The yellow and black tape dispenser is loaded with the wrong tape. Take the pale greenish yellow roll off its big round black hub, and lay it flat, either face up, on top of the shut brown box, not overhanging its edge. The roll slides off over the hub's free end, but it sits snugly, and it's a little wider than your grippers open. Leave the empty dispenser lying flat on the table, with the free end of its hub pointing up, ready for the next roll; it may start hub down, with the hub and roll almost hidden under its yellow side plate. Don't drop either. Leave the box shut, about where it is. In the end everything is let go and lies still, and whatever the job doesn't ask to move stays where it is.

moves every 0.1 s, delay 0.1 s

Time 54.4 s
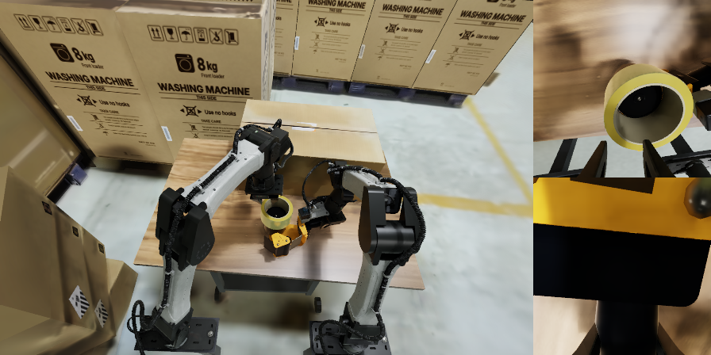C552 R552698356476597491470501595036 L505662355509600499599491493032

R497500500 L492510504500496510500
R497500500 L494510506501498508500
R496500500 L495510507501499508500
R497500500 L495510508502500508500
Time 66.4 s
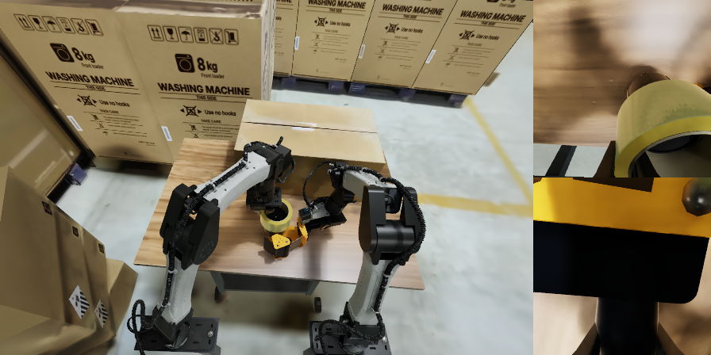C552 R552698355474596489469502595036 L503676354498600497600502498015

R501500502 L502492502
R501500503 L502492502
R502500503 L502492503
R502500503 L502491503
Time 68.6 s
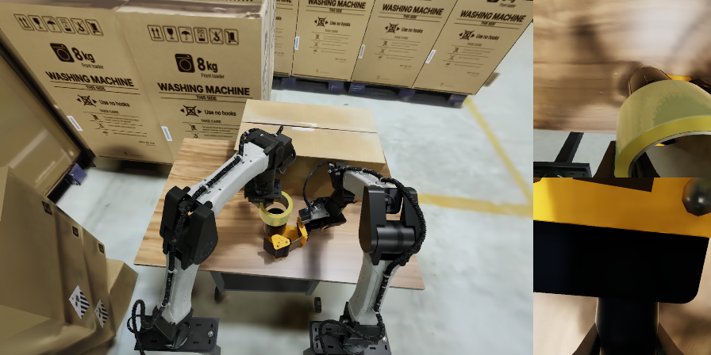C552 R551698355474596490469502595036 L502665354497600499600503499015

R501499503 L503504500
R501499503 L501503498
R501500503 L500503498
R501499503 L500502498
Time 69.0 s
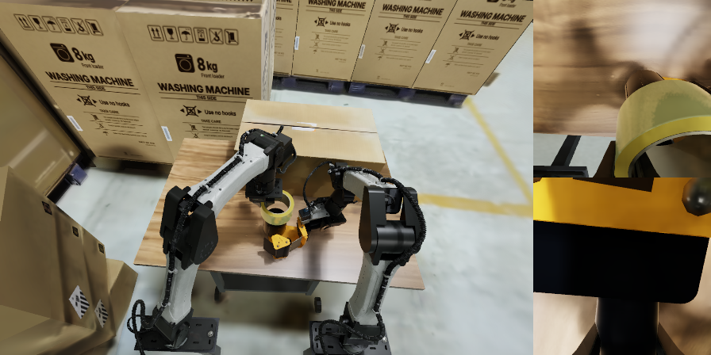C552 R551698355474596490469502595036 L503666355499600500600501499015

R501500502
R501500502
R501500502
R500499502
R501499502
R501500502
R501500502
R500500502
R501500502
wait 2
R500500501500501499515 L492500501
R500500501500501499515 L484500503
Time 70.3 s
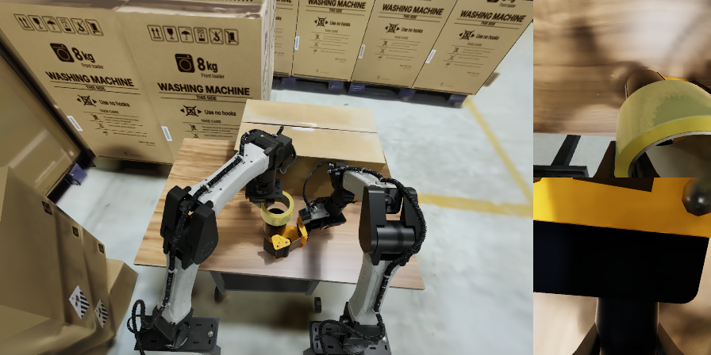C552 R551698355474596490469502595036 L503667354499600499600501499015

R500500501500501499535 L471500506
R496498495497501502523 L461495509
R494497493496501504512 L457490510503501498490
R494497493496500504500 L451487510505502500490
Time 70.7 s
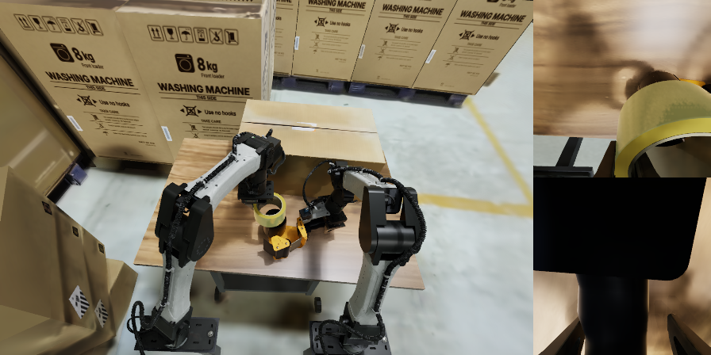C552 R554699357479598494469500595071 L495671356500600494600500500015

R494497493497500504500 L449487510505503500490
R494497494497500503500 L450487510506504501490
R494498495498500503500 L461486508506504501490
R495494496498500503500 L464489510506506501490
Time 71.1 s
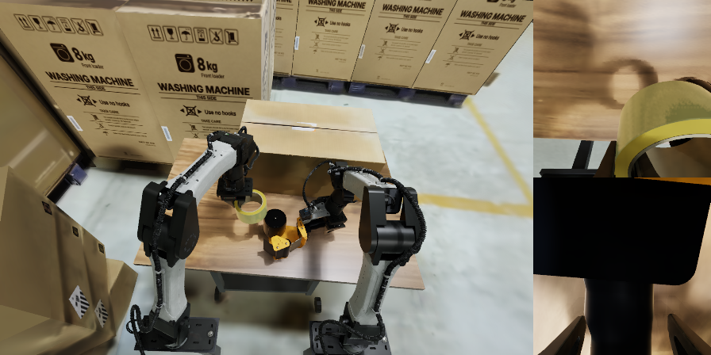C552 R553698356478597492469501595071 L480673359500600493600500501015

R496491498 L464492513507508501490
R498488500 L460496515507509501490
R499488503 L467493513507508501490
R500480505 L470497516507510501490
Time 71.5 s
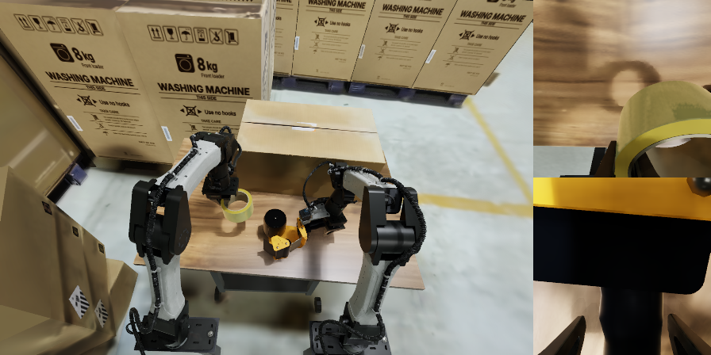C552 R552697354476596489470504595071 L469675362500600493600500497015

R500473504 L472503518507512501490
R501467504 L469510521505514501490
R500474503 L475509516504511501490
R507474498501502500500 L474515518503511502490
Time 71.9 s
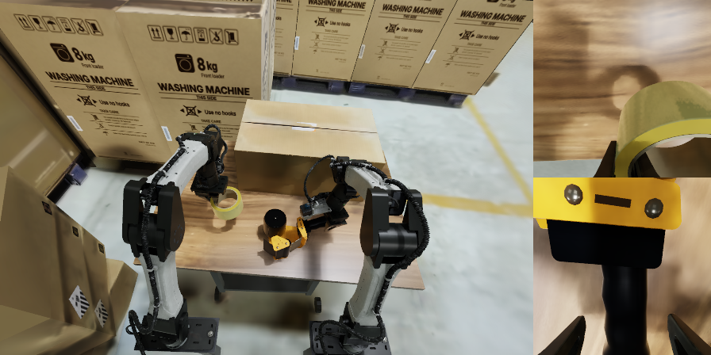C552 R552690355476597490470502595071 L460678366501600497599499488015

R513473493500505500500 L475520519502513502490
R518468493500506500500 L472525521502514502490
R522467493501508500500 L477525517502511502490
R523472492501508500500 L484519512503508502490
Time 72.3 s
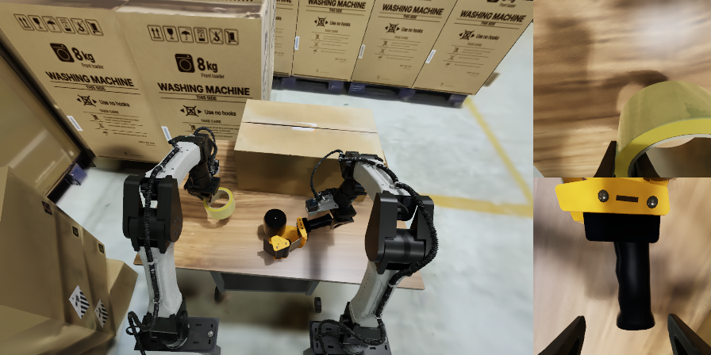C552 R556682354475597492475502597071 L453685371501600497598498479015

R521479490500507500500 L492513507503506502490
R518483492500506500500 L495510506502504502490
R514485495500504500500 L496509505502503502490
R509489498 L496506504501502502490
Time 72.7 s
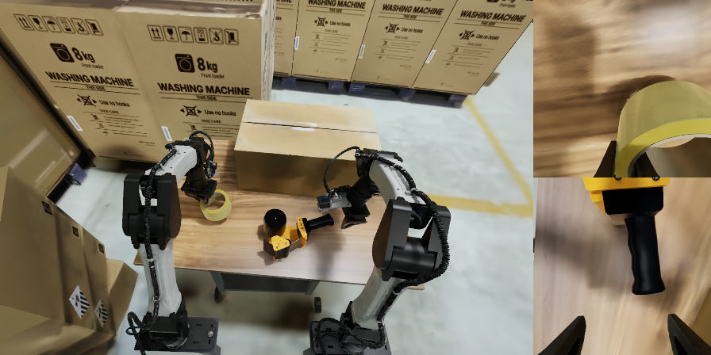C552 R563676350474596493483503599071 L450690373501600498597499474015

R507490499502502499500 L496505502
R507491499 L497504502
R508490499502502499500 L497505501
R509491499 L497505500
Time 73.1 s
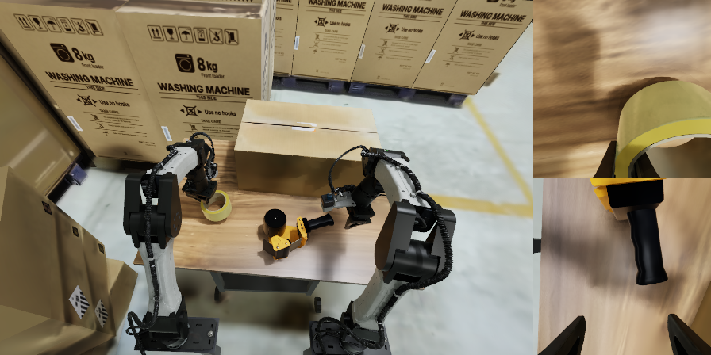C552 R565674349474596494486503599071 L450692374501600499596499473015

R509492499501502499500 L497506500
R508492501 L497504501
R505493502 L497505500
R504494503 L496507500
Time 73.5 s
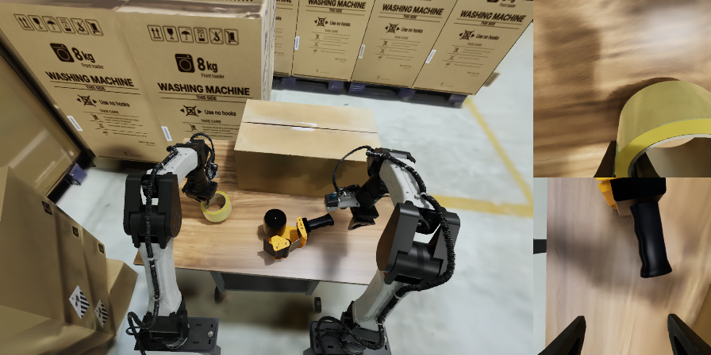C552 R567673348474596494489504599071 L450693373501600499596499473015

R503495503 L496507500
R503495504 L497507500
R503496504 L497507500
R503496503 L497507500
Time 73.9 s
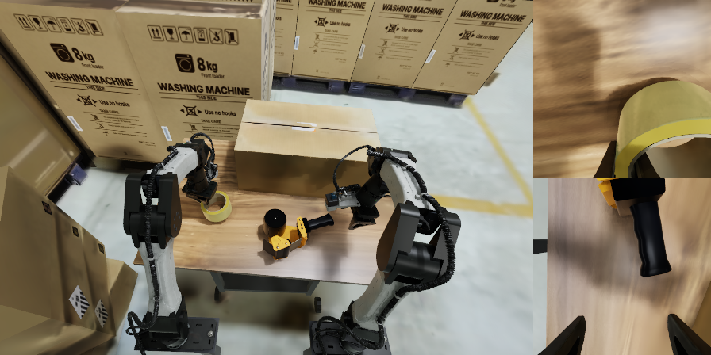C552 R568672348474596494489503599071 L450693373501600499596499473015

R502498502 L496507500
R502499501 L497507500
L497507500
L497506500
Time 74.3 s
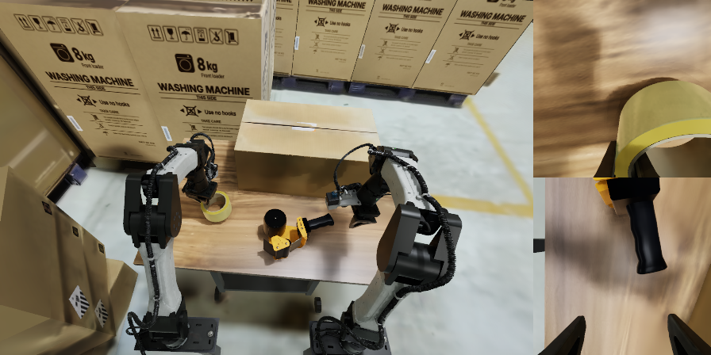C552 R568671349474597496490502599071 L450693373501600499596499473015

L497506500
L497504500500501502521
L498501501500501502521
L497494500499501502519
L497485501
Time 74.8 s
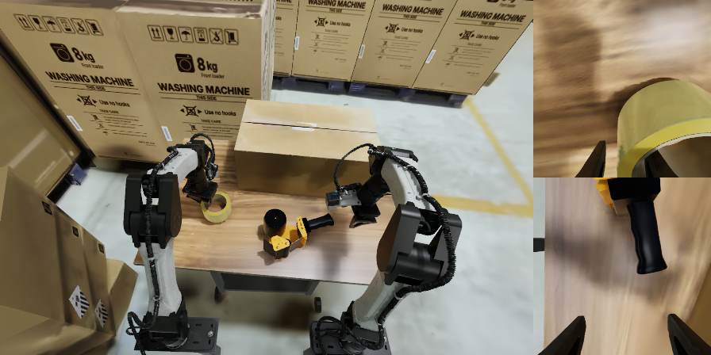C552 R568671349474597496489502599071 L450693374501600499596499473035

L497470502500500502505
L497455501
L496454493507506497512
L494457484513511492510
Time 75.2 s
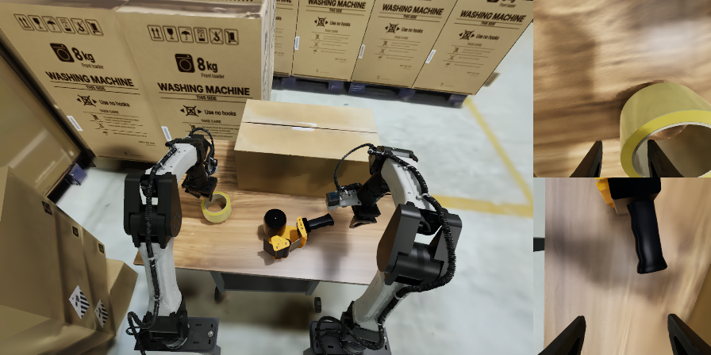C552 R568671349474597496489502599071 L450688376501600502596499472042

L495465477520516487516
L496466486528518483511
L499472496534521480516
L503478502537523479511
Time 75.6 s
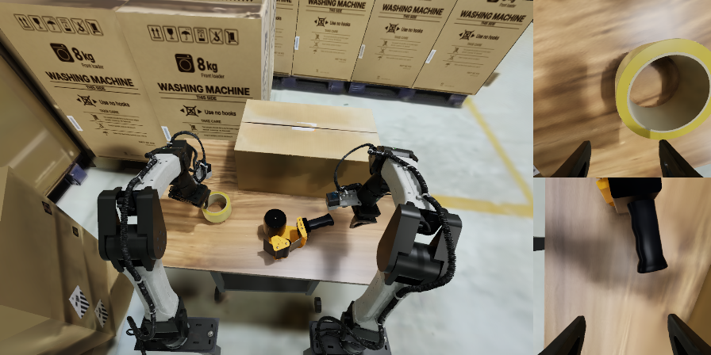C552 R568671349475597495489502599071 L447683365513598511592492461063

L505484504539524479515
L506486505540525479510
L507487506542526479514
L506485506543526479509
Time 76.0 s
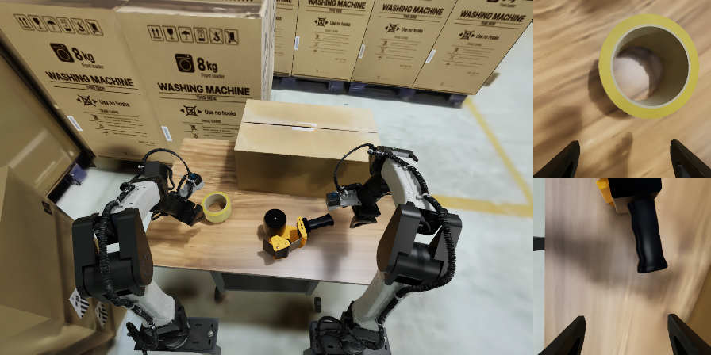C552 R568671349475597495489502599071 L445686359537587531581486444082

L507482507540523483509
L507478509536520486505
L508477511527515491500
L508480510519510494500
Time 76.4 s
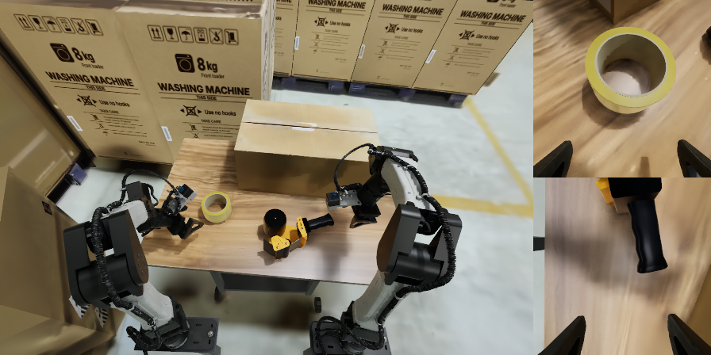C552 R568671349475597495489502599071 L445687358556569546569492428093

L507485506511506496500
L505488504507504497500
L504490503506503497500
L504490503505502497500
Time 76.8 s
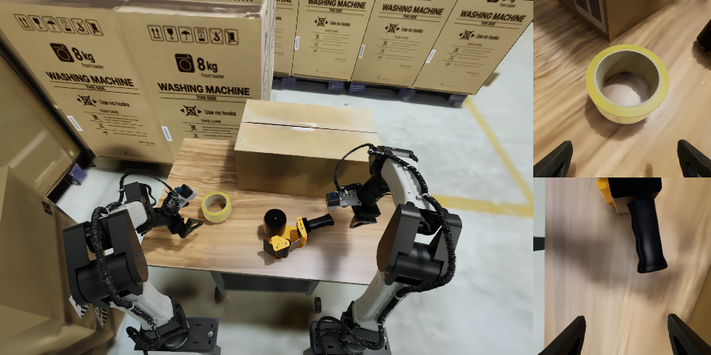C552 R568671349475597495489502599071 L446685359560563549564498423093

L503492503504501497500
L501494501
L500495501
L500497500
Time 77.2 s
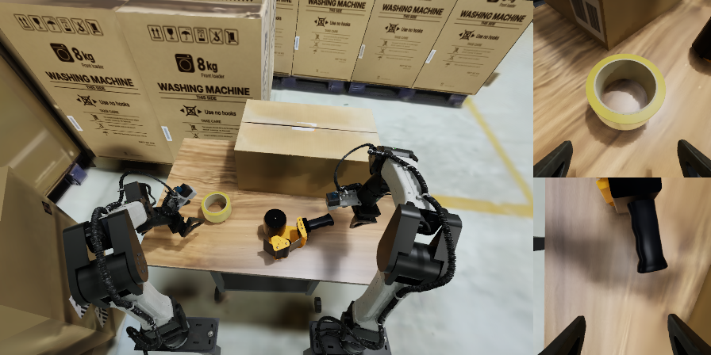C552 R568671349475597495489502599071 L447684360563560550563499422093

hold
hold
hold
hold
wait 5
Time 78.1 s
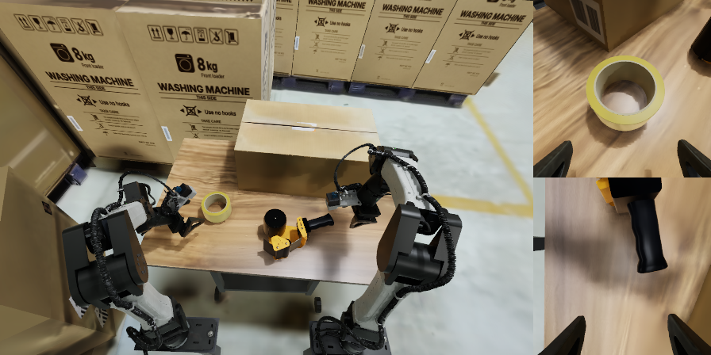C552 R568671349475597496489502599071 L447683360563559550563499422093

hold
hold
L501506501
L503511503
L507522505
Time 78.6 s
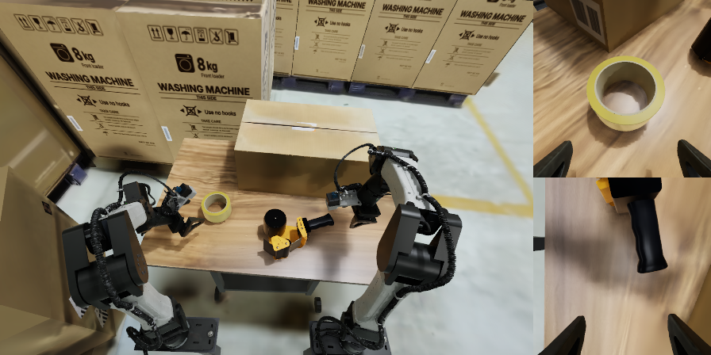C552 R568671349475597496489502599071 L447683360563559551563500422093

L509530508
L509528507
L509529509
L507527511
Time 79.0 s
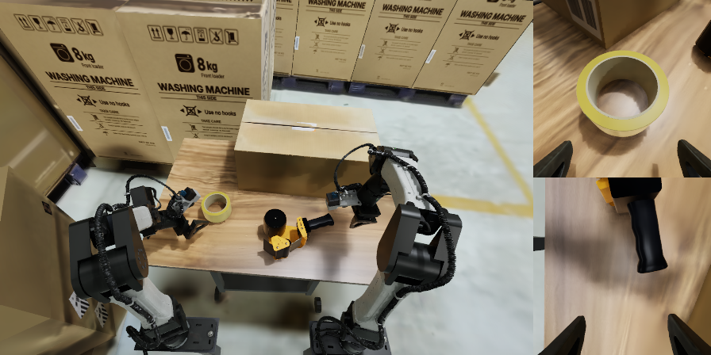C552 R568671349475597496489502599071 L449689361563558551563500422093

L507526510
L508524509497499502500
L508518510498499502500
L507515509498499502500
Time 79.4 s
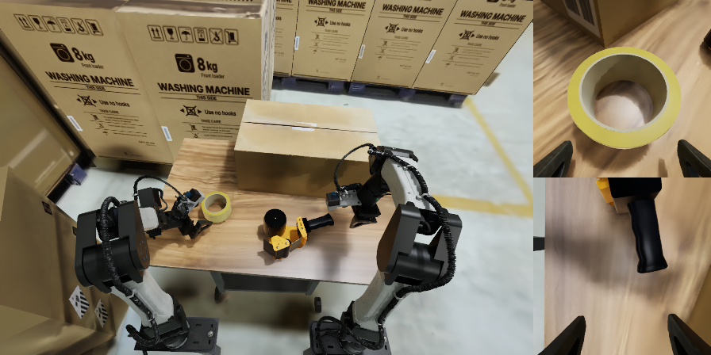C552 R568671349475597496489502599071 L452693363563558551563500422093

L507515508497499501500
L506515507496499501500
L507515506496499501500
L505514506496499502500
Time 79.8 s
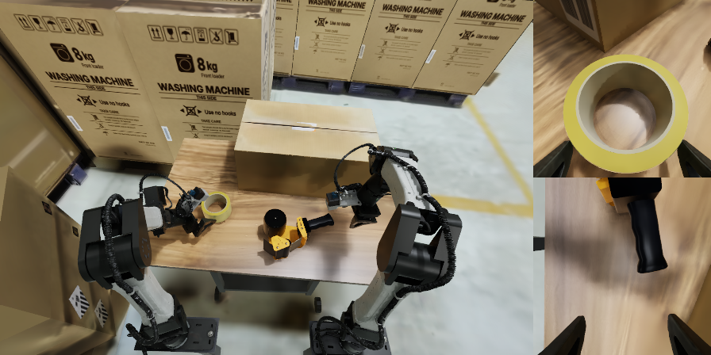C552 R568671349475597496489502599071 L455694365564557552563500422093

L505512507497498502500
L504512507497498502500
L503512506497499502500
L501513504497499502500
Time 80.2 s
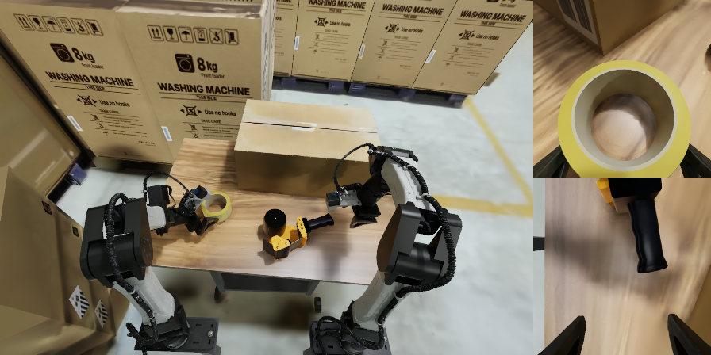C552 R568671349475597496489502599071 L456694366564557552563500422093

L500513504497499502500
L500513504497499502500
L500513503497499502500
L500512503497499502500
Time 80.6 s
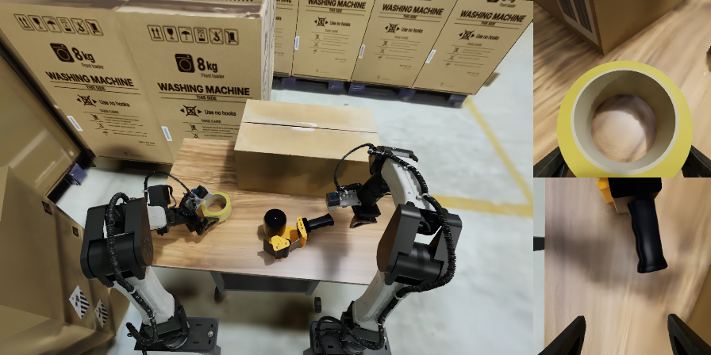C552 R568671349475597496489502599071 L457694367563558552563500423093

L500509503
L499504504
L499500504
L499498504
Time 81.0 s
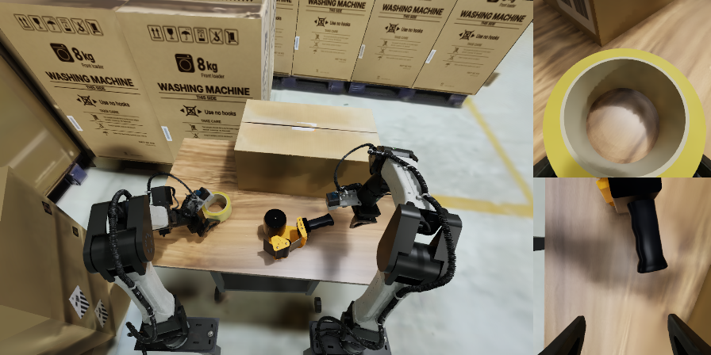C552 R568671349475597496489502599071 L457697366562560550564498423093

L499497504
L500498503
L500499502
hold
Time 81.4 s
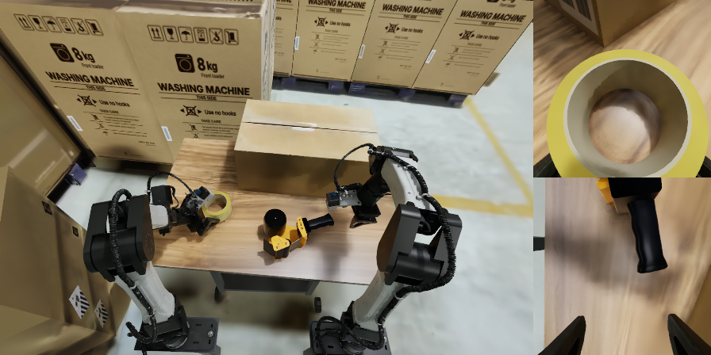C552 R568671349475597496489502599071 L457697367562560551564499423093

hold
L500499500501500500460
L500499500501500500460
L500499500500501500460
L500499500501501500460
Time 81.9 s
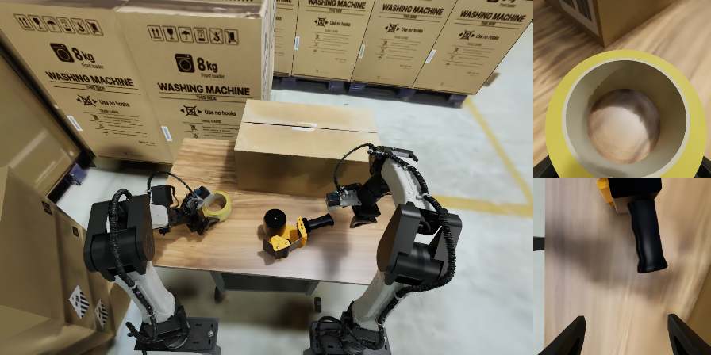C552 R568671349475597496489502599071 L457697367562560551564499423091

L500499500501501500460
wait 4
L500493499
L500487499
L501469499
L501451499
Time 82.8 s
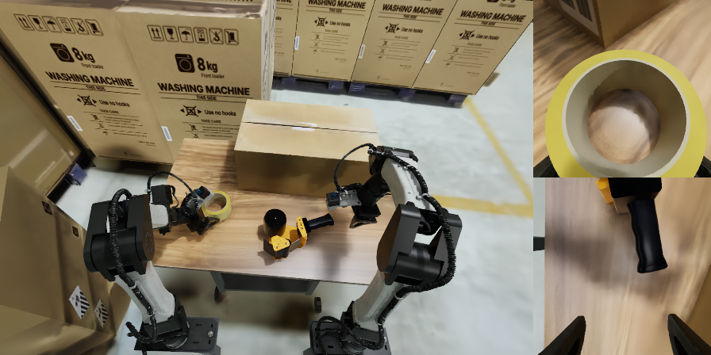C552 R568671349475597496489502599071 L456697368562561550564499423091

L505430499501498499490
L509420497501497499490
L517419491498494499490
L523423487494492498490
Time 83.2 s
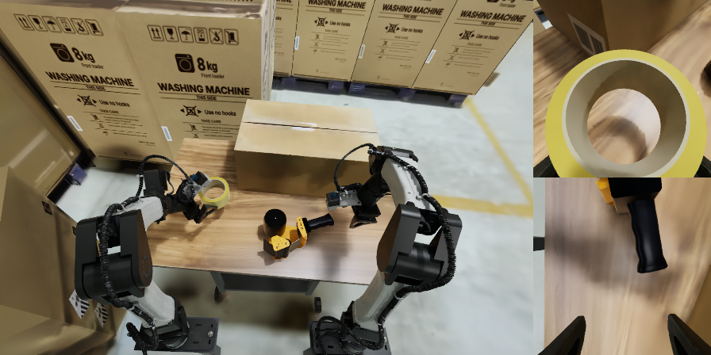C552 R568671349475597496489502599071 L457677370561558554564505423091

L525425487492489497490
L524425489492487497490
L524426496493485498490
L526427501493483498490
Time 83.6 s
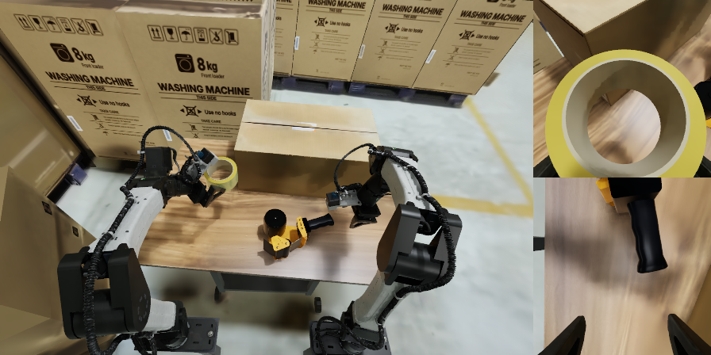C552 R568671349475597496489502599071 L467652370559558557568504426090

L529432511494480498490
L530437519494478499490
L531453535494476499490
L530470549493474499490
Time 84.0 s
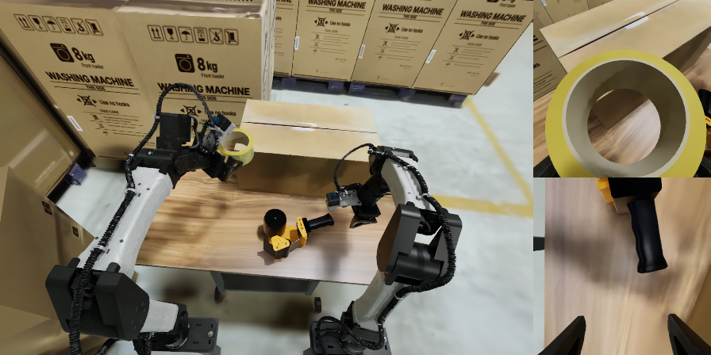C552 R568671349475597496489502599071 L481627375554556563575503433090

L526495559493473500490
L523507564494473500490
L519516566497474500490
L518517567500476500490
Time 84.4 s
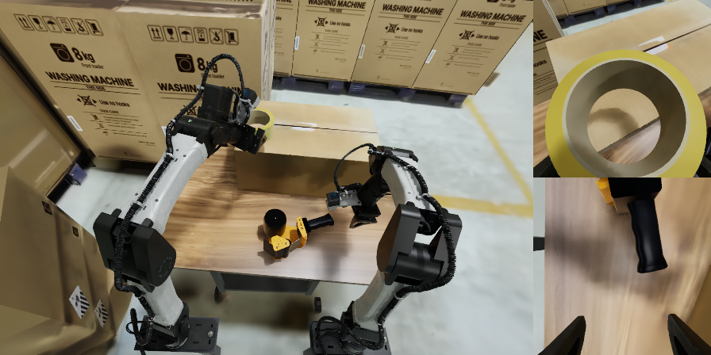C552 R568671349475597496489502599071 L495626394542561567585499447090

L509521550502480500490
L502521534504484499490
L495515518505488499490
L495509515508491498490
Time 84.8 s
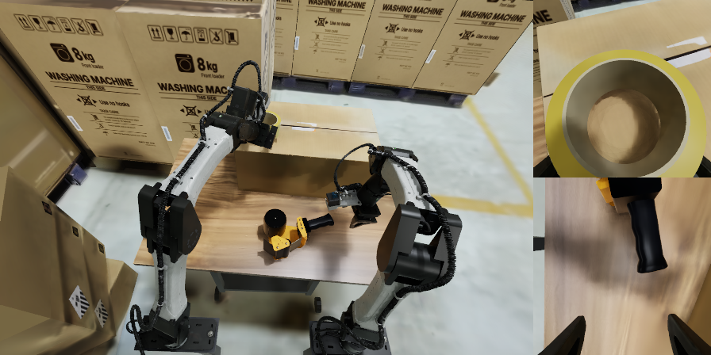C552 R568671349475597496489502599071 L500638407532566568591499458090

L496505512508493498490
L496506507506494499490
L494506502503494500490
L493507499501494501490
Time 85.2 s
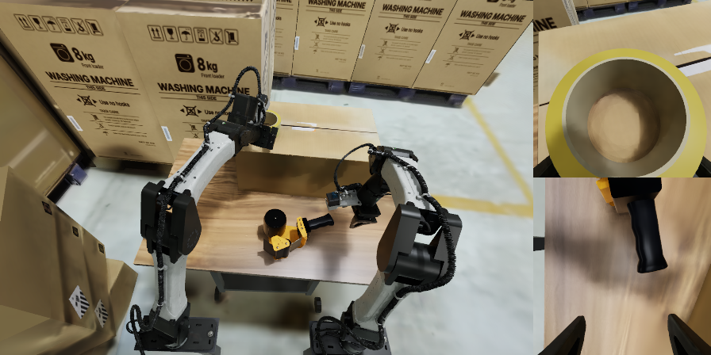C552 R568671349475597496489502599071 L501641411532561573592499460090

L493507498500495501490
L492507496499495501490
L492507496499495502490
L492507495498495502490
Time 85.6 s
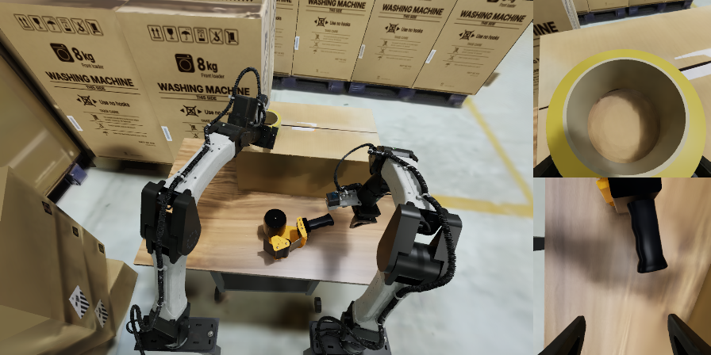C552 R568671349475597496489502599071 L501641411533559574592499460089

L492507495498495502490
L492507495498495502490
L492507496498496502490
L493507496497497502490
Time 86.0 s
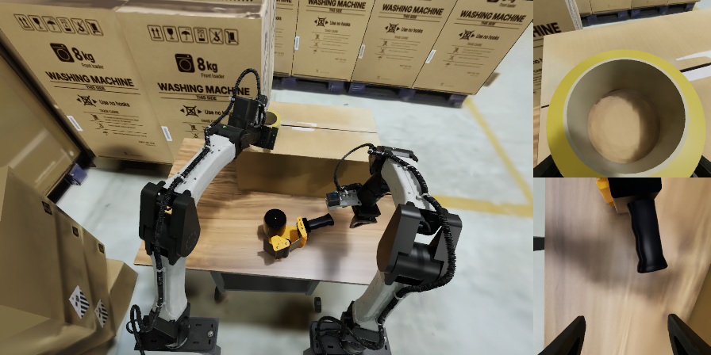C552 R568671349475597496489502599071 L501641411531558575593499462089

L494507497497498502490
L495507497497499502490
L495507497497499502490
L495507497497499502490
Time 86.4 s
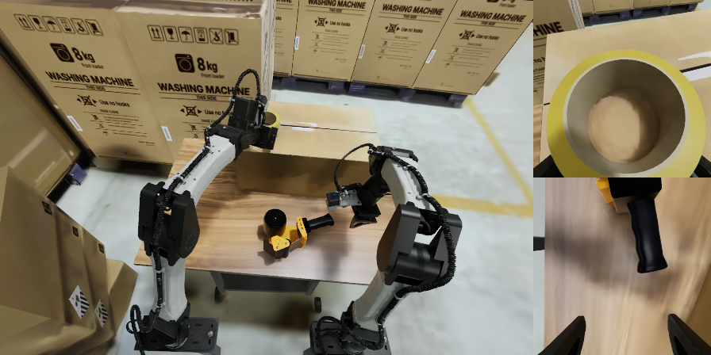C552 R568671349475597496489502599071 L501641411530558576593499464089

L497506497497500502490
L498505498
L498505498
L499505498
L499505498
L500505498
L500505497498500501514
L500505497498500501505
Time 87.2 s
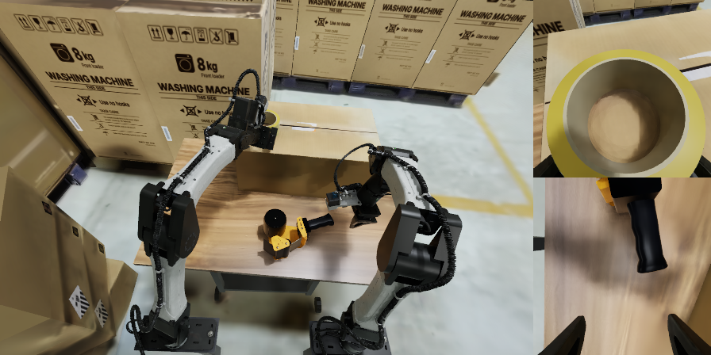C552 R568671349475597496489502599071 L501641411530558576593499464089

L498504494498500501504
L501490498504501498500
L499485491504502498500
L496482483505502498500
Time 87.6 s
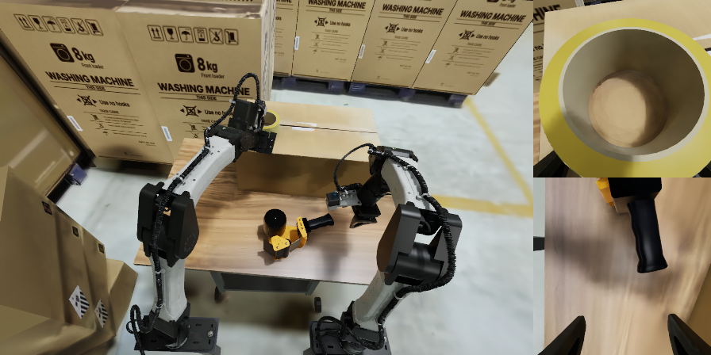C552 R568671349475597496489502599071 L498644408526564572594500466093

L493475475505502497500
L492468470506502497500
L495466477507503497500
L498461482509503496500
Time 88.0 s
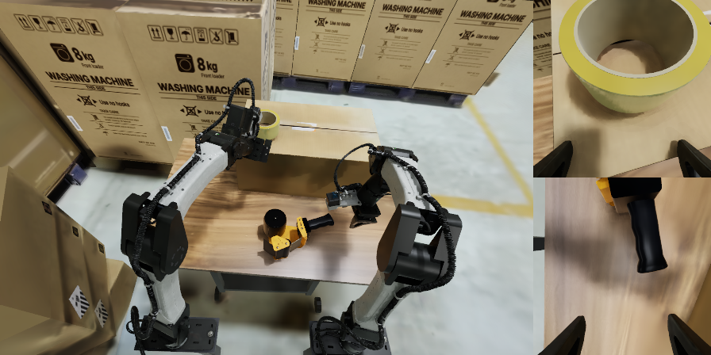C552 R568671349475597496489502599071 L494644397524568569594501466093

L500458488511503494500
L501457489512503494500
L502456492513503493500
L504457496513503493500
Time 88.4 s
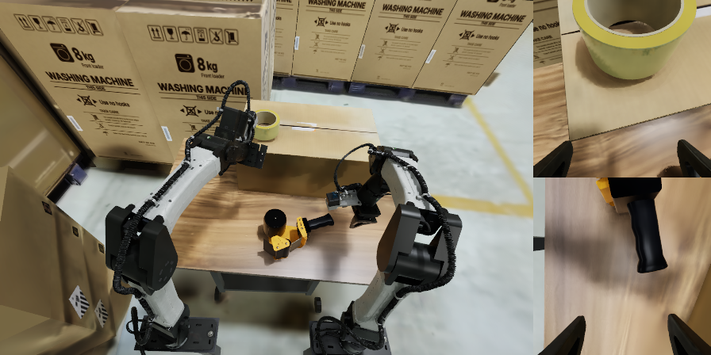C552 R568671349475597496489502599071 L491642389523570567594501466093

L506461501513502493500
L507463503513503494500
L507465503512503494500
L506463502513502493500
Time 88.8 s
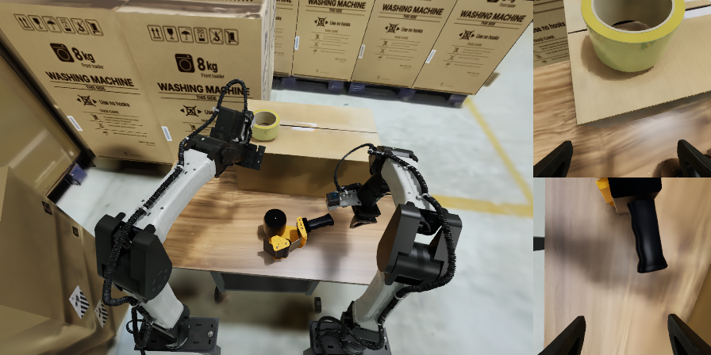C552 R568671349475597496489502599071 L489639386523570567594501466093

L506461502513502493500
L505460502513502493500
L506461504514502493500
L508464507513502493500
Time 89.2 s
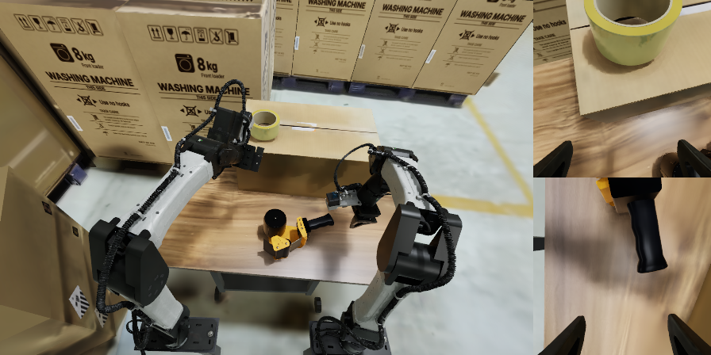C552 R568671349475597496489502599071 L488638384523570567594502466093

L509466509513502493500
L509466510513502493500
L509466511513502493500
L509466511514502492500
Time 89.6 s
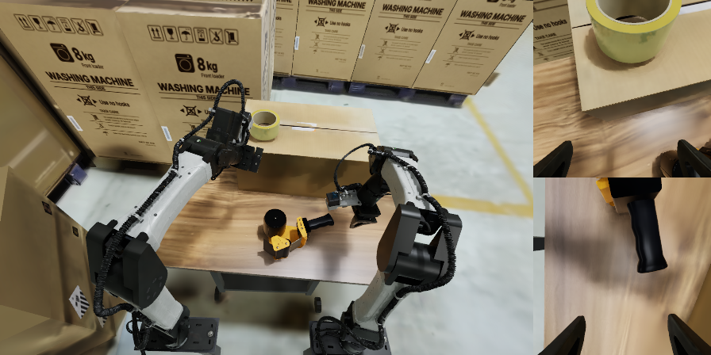C552 R568671349475597496489502599071 L488638383523571567594502466093

L509466511513502493500
L508469512513502493500
L509475513511502494500
L509480513509502495500
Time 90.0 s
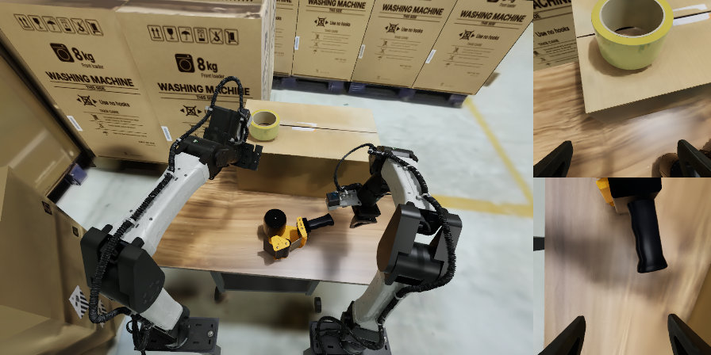C552 R568671349475597496489502599071 L488634383524567570594502466093

L508484510507502496500
L506487508506501497500
L504490506504501498500
L503493504503501498500
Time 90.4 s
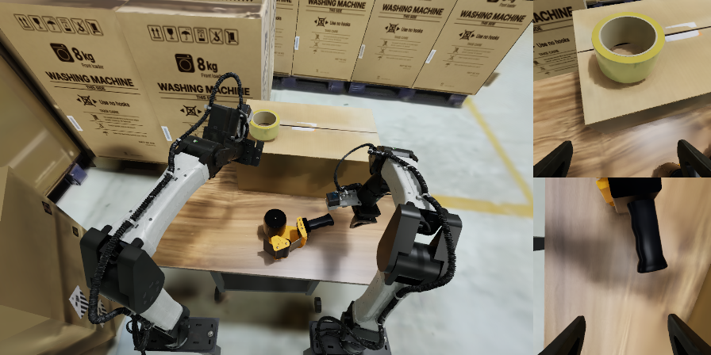C552 R568671349475597496489502599071 L489631385527562573594500465093

L501496503
hold
hold
hold
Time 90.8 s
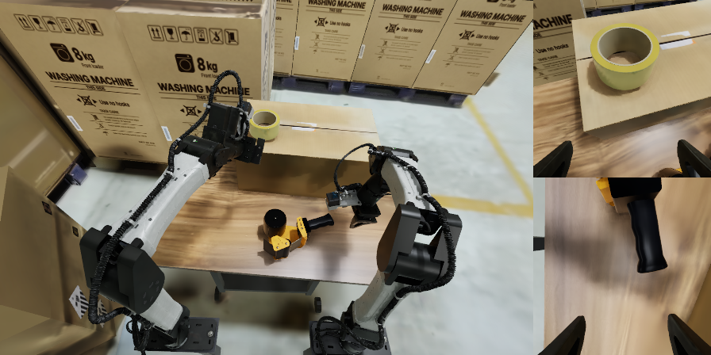C552 R568671349475597496489502599071 L490629386529560575593500464093

hold
L500502500
L500502500
L500502500
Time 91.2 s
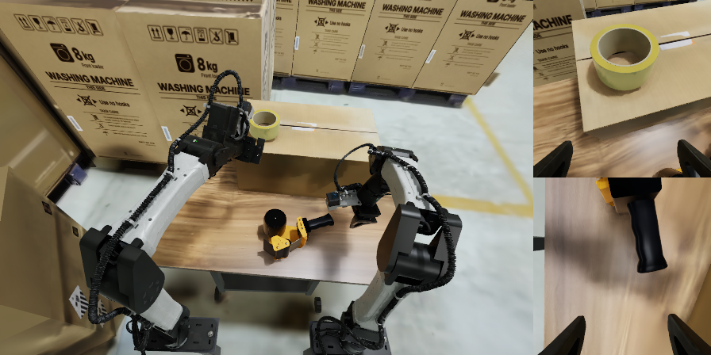C552 R568671349475597496489502599071 L490629386529560575593500464093

L499502500
L500502500
L500502499
L500502499
